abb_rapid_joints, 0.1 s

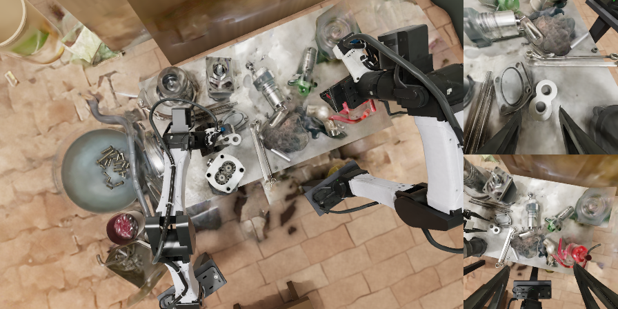R joints -13 77 99 -84 -6 -12, 279 -354 306, 48 0 -88, 1 -100 0, 92. L joints -31 139 114 -51 45 71, 378 -60 48, -22 -69 -69, -95 31 -1, 52. Camera 216 14 894, 11 -8 -99, -56 -83 0
T_ROB_R: MoveAbsJ [-13.3,77.5,99.1,-83.8,-6.2,-11.5], vmax, fine, tool0;
T_ROB_R: g_MoveTo 91.8;
T_ROB_L: MoveAbsJ [-31.4,139.1,113.6,-50.7,45.4,71.4], vmax, fine, tool0;
T_ROB_L: g_MoveTo 52.4;

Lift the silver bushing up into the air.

T_ROB_L: MoveAbsJ [-31.6,141.3,112.3,-47.7,45.3,70.8], vmax, fine, tool0;
T_ROB_L: g_MoveTo 53.2;
